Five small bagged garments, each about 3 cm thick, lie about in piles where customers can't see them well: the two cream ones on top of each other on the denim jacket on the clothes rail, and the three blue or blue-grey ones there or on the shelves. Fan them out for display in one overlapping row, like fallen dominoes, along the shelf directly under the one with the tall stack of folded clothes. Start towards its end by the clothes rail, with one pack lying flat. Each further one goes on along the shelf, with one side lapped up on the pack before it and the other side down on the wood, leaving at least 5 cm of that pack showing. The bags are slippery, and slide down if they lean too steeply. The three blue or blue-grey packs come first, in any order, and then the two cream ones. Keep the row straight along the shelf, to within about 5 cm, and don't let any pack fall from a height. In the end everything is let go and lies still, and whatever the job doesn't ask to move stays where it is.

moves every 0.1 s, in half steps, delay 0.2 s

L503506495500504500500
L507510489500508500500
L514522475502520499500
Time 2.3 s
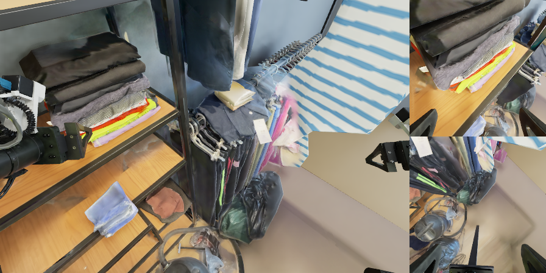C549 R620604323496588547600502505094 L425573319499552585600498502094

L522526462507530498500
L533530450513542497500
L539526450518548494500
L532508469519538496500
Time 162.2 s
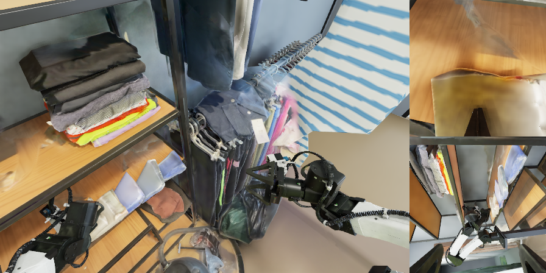C549 R530626320406515530514599494090 L387667298439569540554499584000

L500526484493512496500
L496528481493510496500
L496528481492510498500
L498526483492510498500
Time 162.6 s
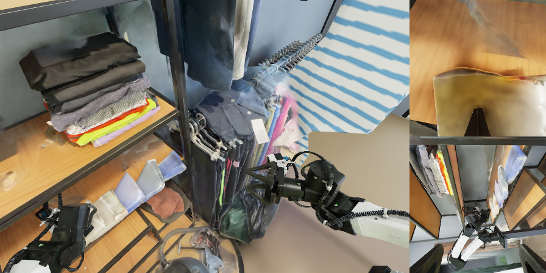C549 R530626320406515530514599494090 L386668296441570540555499584000

L500526484492510498500
L503526488495510497500
L506524491495510497500
L508524494494510499500
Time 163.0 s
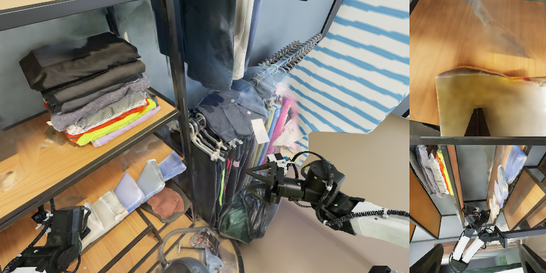C549 R530626320406515530514599494090 L384668294441570540555499584000

L508522494494510499500
L508522494494510499500
L508522494495508497500
L508520494495506497500
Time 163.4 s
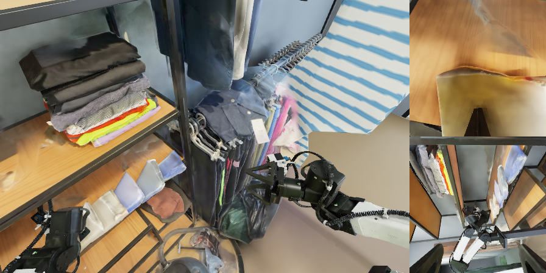C549 R530626320406515530514599494090 L384668294441570540556500583000

L507516496497506497500
L507514498
L505512495
L505510495
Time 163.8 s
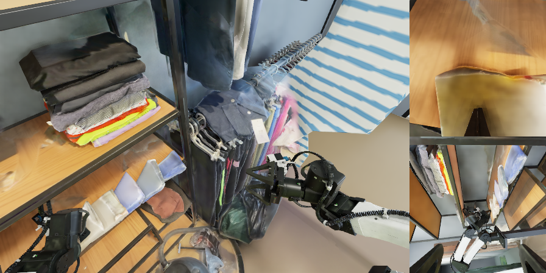C549 R530626320406515530514599494090 L384669294442570542558499582000

L505510495
L505512495
L505510495
L503512495
L504512493
L500514490
L497516485497500495500
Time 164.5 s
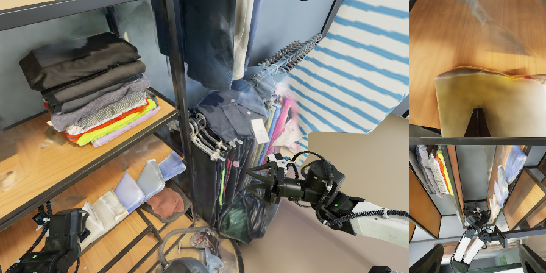C549 R530626320406515530514599494090 L384669294441569542558499581000

L493518480495500495500
L492520475493502496500
L494520474490502498500
L496522474490504498500
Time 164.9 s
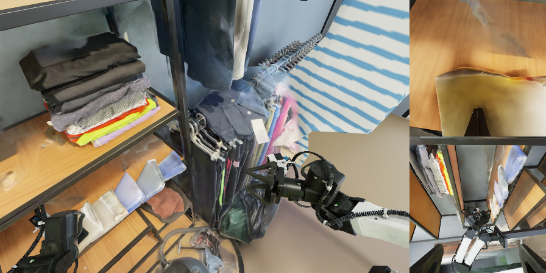C549 R530626320406515530514599494090 L382669293442569544557497582000

L496522474488504497500
L496520474488502497500
L500520475488504497500
L501520478488504497500
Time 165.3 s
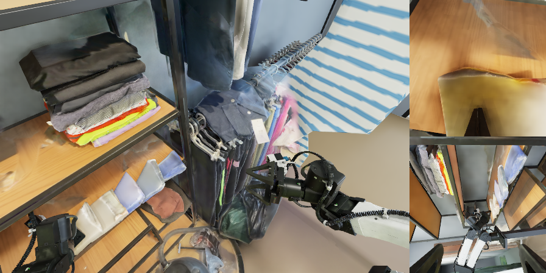C549 R530626320406515530514599494090 L381669291442568544558496582000

L501518478488502497500
L503518480488500497500
L504518483488500497500
L504516483490500498500
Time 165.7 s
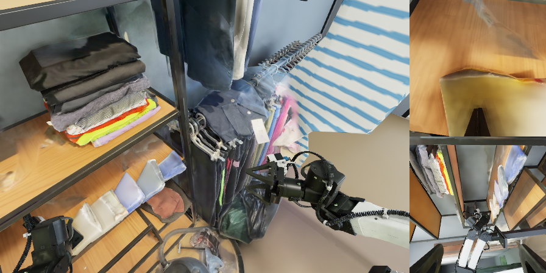C549 R530626320406515530514599494090 L380670291443568545559496581000

L504516483490500498500
L505518481488500497500
L504516483490500498500
L504516483490500498500
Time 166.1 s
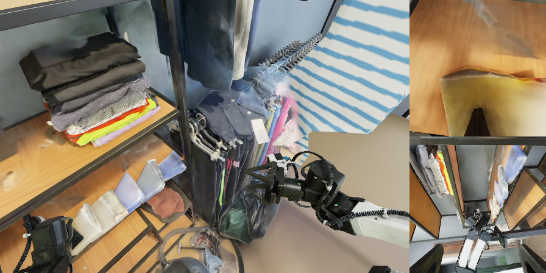C549 R530626320406515530514599494090 L380670291443568545559496581000

L504512484490500498500
L505506489492500498500
L504496493492498500500
L505486495494498501500
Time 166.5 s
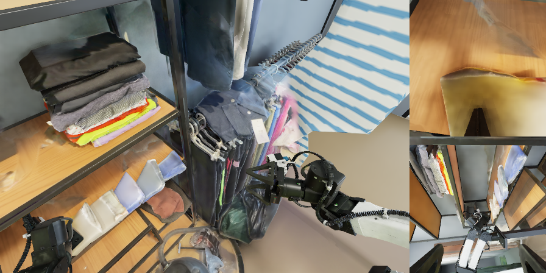C549 R530626320406515530514599494090 L380670290443569545559496581000

L510472502494498501500
L515458514498498501500
L526448529
L531438542511492505500
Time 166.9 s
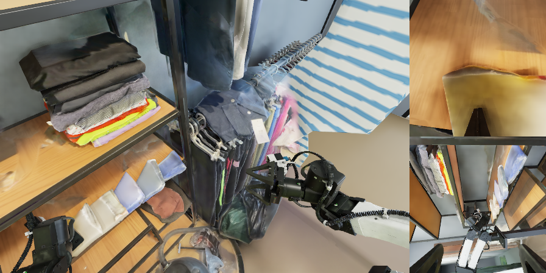C549 R530626320406515530514599494090 L381670289443571542560501580000

L526436545519490507500
L516436545525486506500
L506436545530482505500
L503436546532484506500
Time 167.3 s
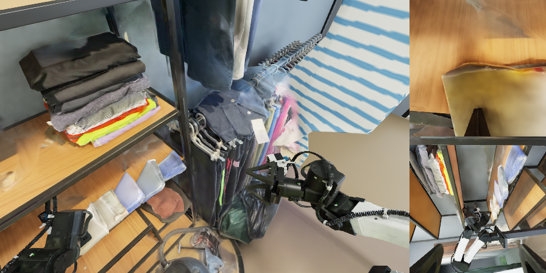C549 R530626320406515530514599494090 L388668290445575538564508576000

L502434550531486508500
L499438547531488508500
L500438549531488508500
L502438550531488508500
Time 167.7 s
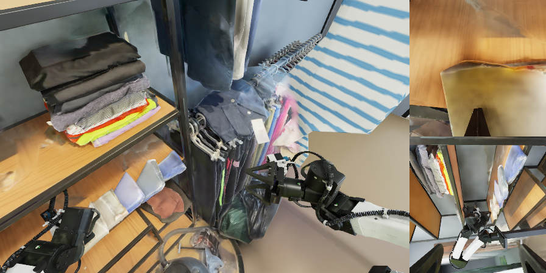C549 R530626320406515530514599494090 L390667291445575536562508578000

L504438550531490508500
L500440549531490508500
L497442547532490506500
L495444544530490505500
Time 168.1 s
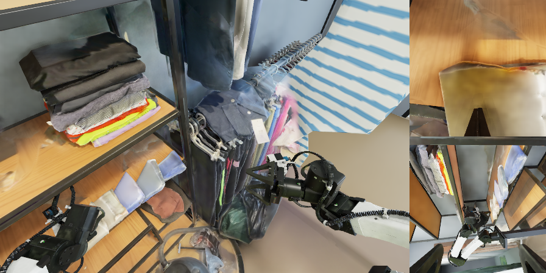C549 R530626320406515530514599494090 L391666292444574536562509578000

L495446544530492505500
L495446544530492505500
L495446544530492505500
L497454538526494504500
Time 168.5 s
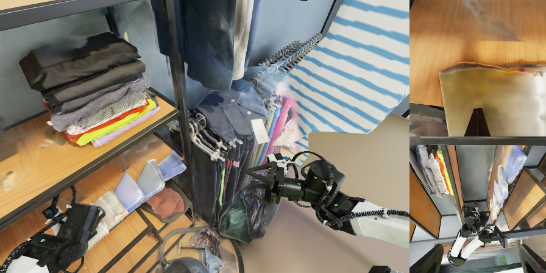C549 R530626320406515530514599494090 L391665293443574537561508579000

L497468528519496505500
L500484518514498503500
L499490512508498500500
L500496508
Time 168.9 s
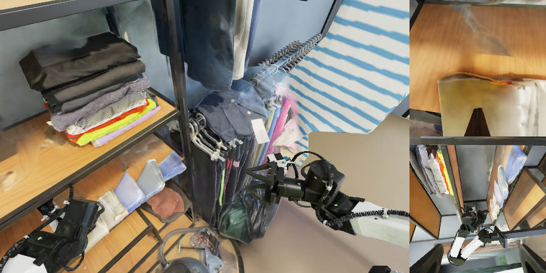C549 R530626320406515530514599494090 L391660296440569541558502581000

L501498504
hold
hold
hold
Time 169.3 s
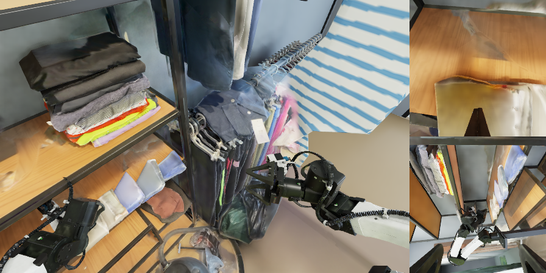C549 R530626320406515530514599494090 L391659298440567543558500581000

hold
L508504502
L515506508
L527510515
L536512521
L538520522
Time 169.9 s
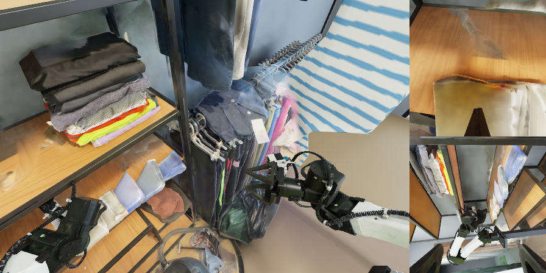C549 R530626320406515530514599494090 L392659299440568543558500581000

L532524520506496501500
L520530511506494501500
L510530509508494502500
L503532503506496499500
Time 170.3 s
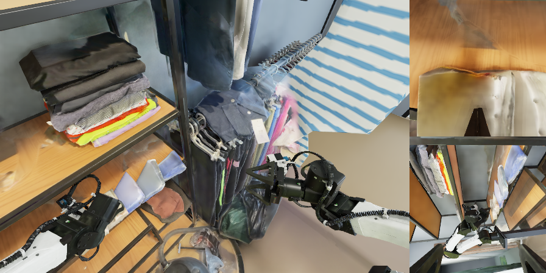C549 R530626320406515530514599494090 L398664302441569542560503580000

L502538499
L502538490
L501540486495500495500
L497540479491502494500
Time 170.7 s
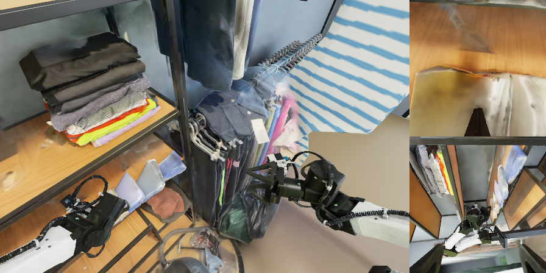C549 R530626320406515530514599494090 L399664305438565544558500582000

L492540473489502493500
L486542466487504493500
L477544459485504492500
L472546454481506493500
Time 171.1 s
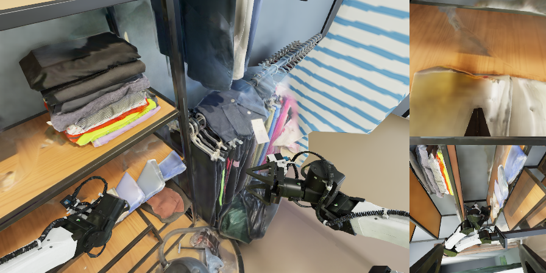C549 R530626320406515530514599494090 L398665306437563546557497582000

L473548452479508495500
L476550453476510496500
L480548456476512496500
L487548460476512496500
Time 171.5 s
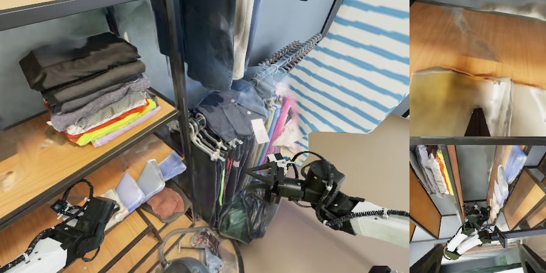C549 R530626320406515530514599494090 L393665304437562546555493584000

L494546464476512496500
L502544467478512497500
L503542470478510497500
L503538470481508495500
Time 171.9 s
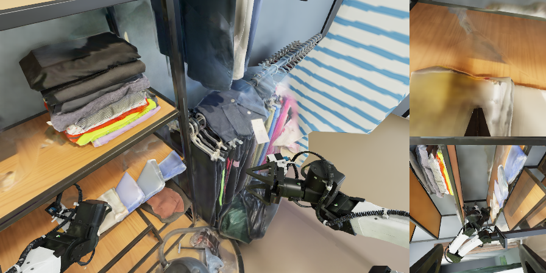C549 R530626320406515530514599494090 L390666302437562546555494583000

L503534470481508495500
L503522472481508495500
L503512472481508495500
L502498474481508495500
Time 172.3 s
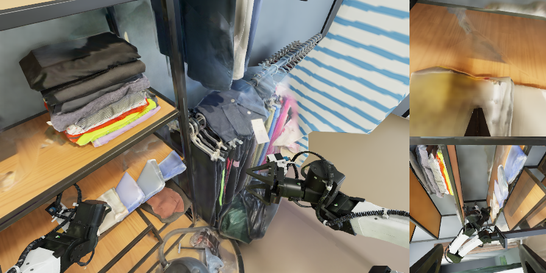C549 R530626320406515530514599494090 L390666302437562547556495583000

L501484480480506497500
L500478484482506498500
L498478483484506500500
L497490477484506500500
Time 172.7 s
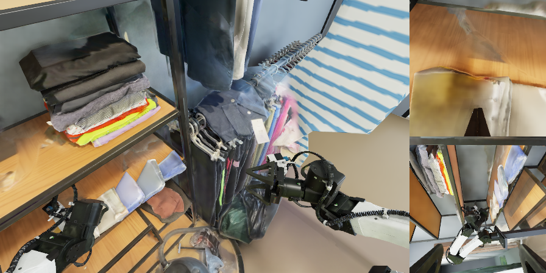C549 R530626320406515530514599494090 L390663301439564546557495582000

L499498477484506500500
L499506479484504500500
L500510482484504498500
L500510484486504499500
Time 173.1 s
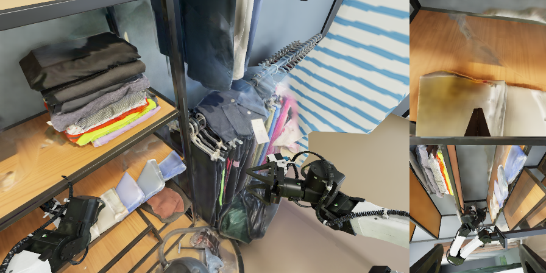C549 R530626320406515530514599494090 L390659301439565546557496582000

L499512485488504499500
L499512485488504499500
L499512485488504499500
L501510488490504500500
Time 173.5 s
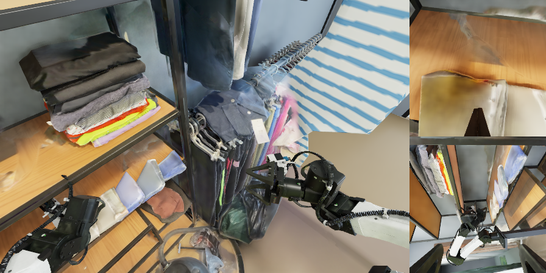C549 R530626320406515530514599494090 L390659301439565545557497582000

L500506490492504500500
L501504494
hold
hold
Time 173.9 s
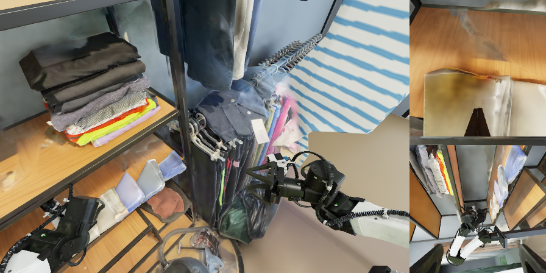C549 R530626320406515530514599494090 L390660299440568543559501581000

hold
hold
L509496498502502500500
L517492496504504501500
L538486489505510503500
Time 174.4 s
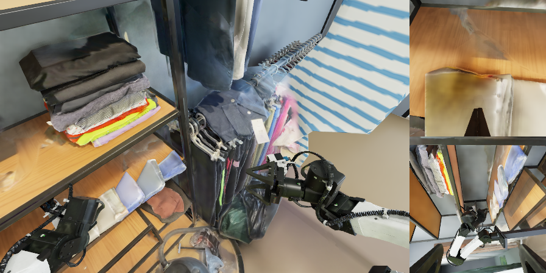C549 R530626320406515530514599494090 L390660299440568542559502581000

L552478482507514506500
L558466475510516511500
L553458468514512512500
L545458468515510514514
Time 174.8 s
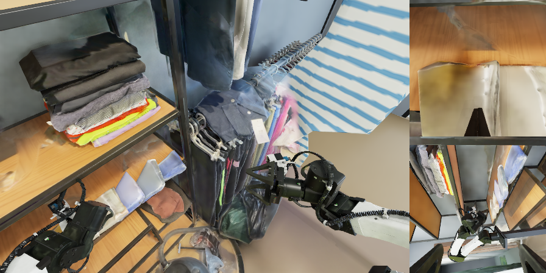C549 R530626320406515530514599494090 L399659298446568550569501573000

L536460470515508514507
L530464477513506514521
L530468485512508511515
L531470493510510509531
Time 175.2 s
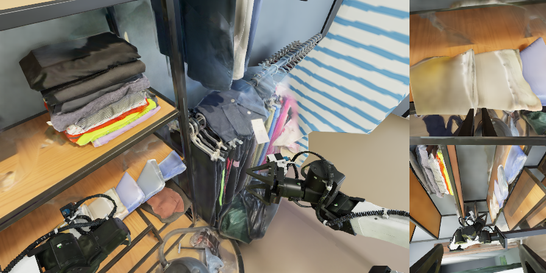C549 R530626320406515530514599494090 L411654295454564561579499561011

L534472496511512507521
L534474496509514506531
L532476497508514508521
L523480497508512508511
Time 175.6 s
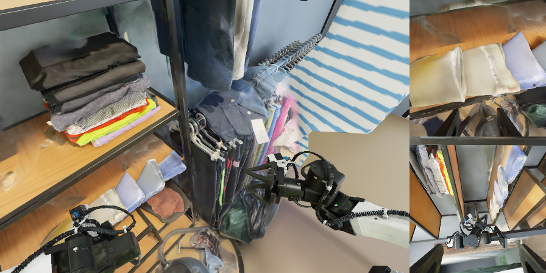C549 R530626320406515530514599494090 L419651293459563566584499554048

L510484500508506508500
L506484499506504508521
L506484499506504508521
L509484498506508508512
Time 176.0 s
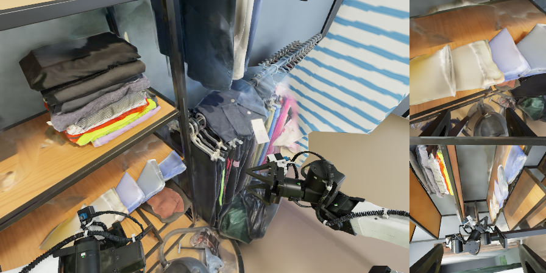C549 R530626320406515530514599494090 L425650292463563569588499548068

L509486498506508510500
L504488499506506510500
L504486499506504510500
L504486499506504508500
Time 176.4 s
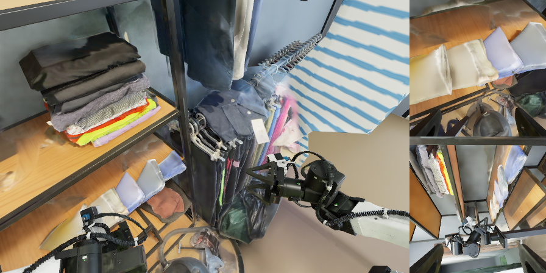C549 R530626320406515530514599494090 L427649292466563570590499544084

L502488500506504508500
L496490501506502508500
L493490502506500510500
L493490502506500508500
